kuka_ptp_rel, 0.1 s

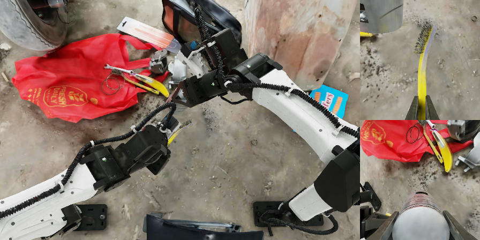R joints 34 103 84 -45 -30 11, 310 -4 156, 5 63 -78, 51 -68 -52, 57. L joints -56 72 39 -20 -2 -14, 186 46 96, 38 -48 -79, -69 -72 11, 9. Camera 32 38 834, 29 -5 -96, -2 -100 4

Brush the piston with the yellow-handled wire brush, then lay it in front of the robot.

R: PTP_REL {A1 -0.02, A2 -0.01, A3 -0.12, A4 0.20, A5 -0.04, A6 0.02}
R: GRIP(16.6)
L: PTP_REL {A1 -0.08, A2 -0.12, A3 -0.14, A4 0.07, A5 -0.27, A6 -0.19}
L: GRIP(0.0)
